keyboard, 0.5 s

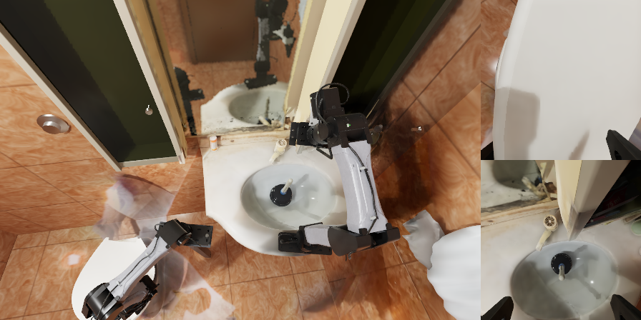R 229 609 401, 3 88 48, 100 1 -9, 92. L -486 1227 -80, -65 75 -12, -62 -43 66, 85. Camera 931, 2 89 46, 100 -2 0

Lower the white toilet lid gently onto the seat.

L> a2 f60 s24 i8 q8 j2 z5
